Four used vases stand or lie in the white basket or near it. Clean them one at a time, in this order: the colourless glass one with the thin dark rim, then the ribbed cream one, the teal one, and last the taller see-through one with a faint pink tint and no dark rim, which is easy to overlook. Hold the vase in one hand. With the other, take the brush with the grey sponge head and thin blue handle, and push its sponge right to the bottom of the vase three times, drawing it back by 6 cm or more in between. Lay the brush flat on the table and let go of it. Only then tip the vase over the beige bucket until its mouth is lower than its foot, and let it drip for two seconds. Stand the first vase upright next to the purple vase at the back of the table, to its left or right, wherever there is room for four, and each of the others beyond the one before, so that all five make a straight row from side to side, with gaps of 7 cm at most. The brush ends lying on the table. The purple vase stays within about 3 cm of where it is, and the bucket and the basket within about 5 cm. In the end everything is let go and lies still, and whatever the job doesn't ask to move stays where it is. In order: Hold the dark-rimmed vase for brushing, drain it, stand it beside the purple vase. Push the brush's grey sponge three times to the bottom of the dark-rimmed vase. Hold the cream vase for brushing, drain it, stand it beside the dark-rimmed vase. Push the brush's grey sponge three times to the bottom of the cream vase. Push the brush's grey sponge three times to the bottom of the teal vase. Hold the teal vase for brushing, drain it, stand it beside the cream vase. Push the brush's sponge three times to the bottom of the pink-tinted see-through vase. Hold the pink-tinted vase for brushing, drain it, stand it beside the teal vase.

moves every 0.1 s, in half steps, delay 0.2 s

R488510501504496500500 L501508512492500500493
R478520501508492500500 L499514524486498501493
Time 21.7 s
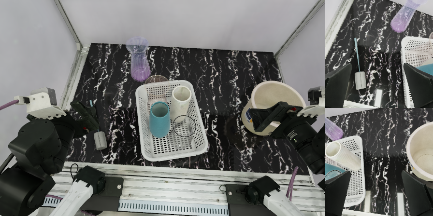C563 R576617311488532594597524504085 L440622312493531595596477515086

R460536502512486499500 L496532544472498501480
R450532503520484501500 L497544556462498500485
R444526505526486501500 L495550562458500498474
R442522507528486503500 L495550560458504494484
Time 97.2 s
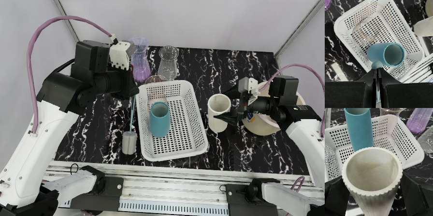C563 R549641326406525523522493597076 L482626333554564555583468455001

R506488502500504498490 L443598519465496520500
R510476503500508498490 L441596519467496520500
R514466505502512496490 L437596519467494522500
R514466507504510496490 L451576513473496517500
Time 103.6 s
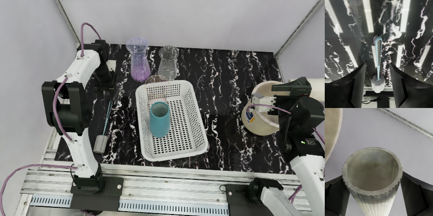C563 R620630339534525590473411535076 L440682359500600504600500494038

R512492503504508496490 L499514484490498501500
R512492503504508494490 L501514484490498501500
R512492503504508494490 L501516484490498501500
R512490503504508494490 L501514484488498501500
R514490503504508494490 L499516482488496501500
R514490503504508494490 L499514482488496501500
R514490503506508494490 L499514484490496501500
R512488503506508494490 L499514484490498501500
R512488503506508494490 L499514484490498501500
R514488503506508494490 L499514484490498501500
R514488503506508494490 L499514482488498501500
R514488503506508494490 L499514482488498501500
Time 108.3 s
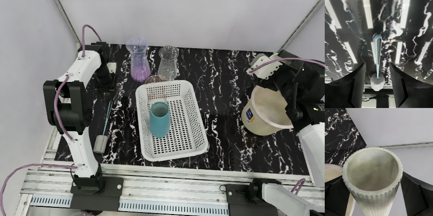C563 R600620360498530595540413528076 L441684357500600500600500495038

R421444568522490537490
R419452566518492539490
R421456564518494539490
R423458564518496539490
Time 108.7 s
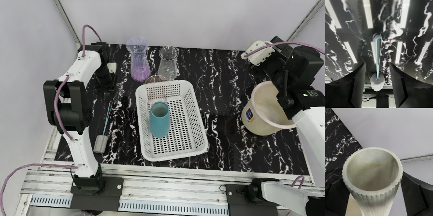C563 R589618369489526596553420527076 L441684357500600500600500495038

R423462562518496539490
R425464560516498539490
R423466560516498539490
R444460543518500529490
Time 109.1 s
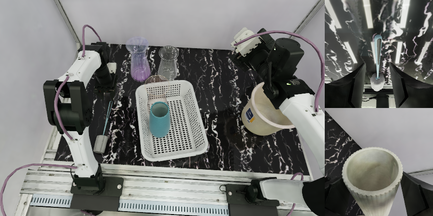C563 R576620378481523595564429530076 L441684357500600500600500495038

R444464541518500531490
R442468543516500535490
R432470549516500539490
R423482554514496543490
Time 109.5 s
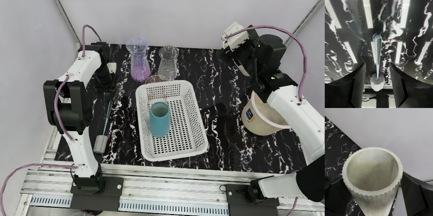C563 R567622384477520595573438531076 L441684357500600500600500495038

R420488550514496545490
R430482546514498543490
R430480544516496545490
R428480544517496549490
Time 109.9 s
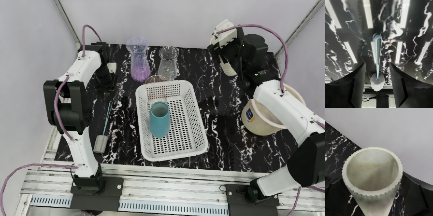C563 R556629390472518594581452534076 L441684357500600500600500495038

R438474539516496545490
R440490535514496545490
R441500531510494546490
R443502527510494544490
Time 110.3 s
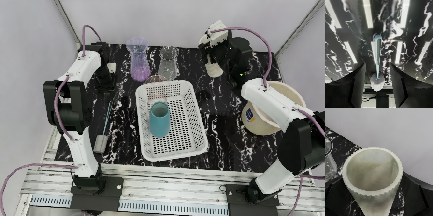C563 R547635395468514594588467535076 L441684357500600500600500495038

R447520523506492544490
R451536517504492544490
R453542512502492542490
R456552508502490540490
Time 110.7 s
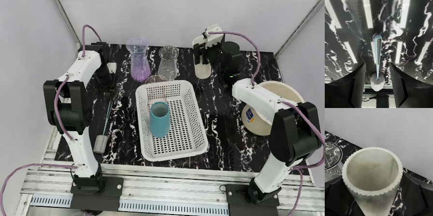C563 R542642399466509594592483535076 L441684357500600500600500495038

R458554508502490540490
R466544504506492532490
R474532499509494526490
R480520495511494517490
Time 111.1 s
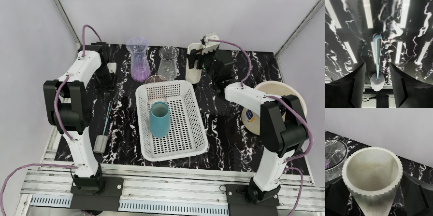C563 R538653401464509593593496537076 L441684357500600500600500495038

R484518495511494513490
R484526495508494510490
R486532493504496508490
R488548491494496502490
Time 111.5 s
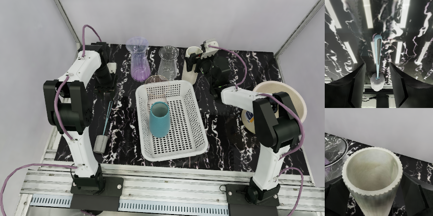C563 R537657401463503593593501537076 L441684357500600500600500495038

R489562487486496499490
R489578485478496497490
R491594482474496495490
R491592482474496495514
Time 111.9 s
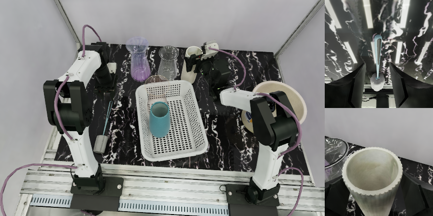C563 R537657402463499593593501537076 L441684357500600500600500495038

R491592482474496495510
R491592482474496495510
R491586482476496495500
R491568484480496497500
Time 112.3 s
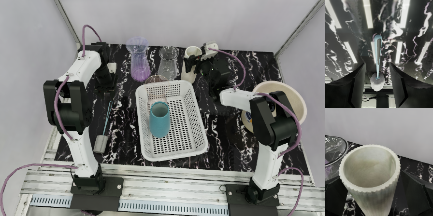C563 R537660401463502593593502537085 L441684357500600500600500495038

R491550486486496497500
R492534490490496499500
R492528490492498498500
R492528490492498498500
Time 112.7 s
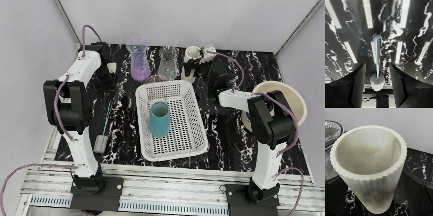C563 R537665400462507592593503538085 L441684357500600500600500495038

R497514480494498500500
R502498468496498500500
R513494449
R521470437
R522436425508498506500
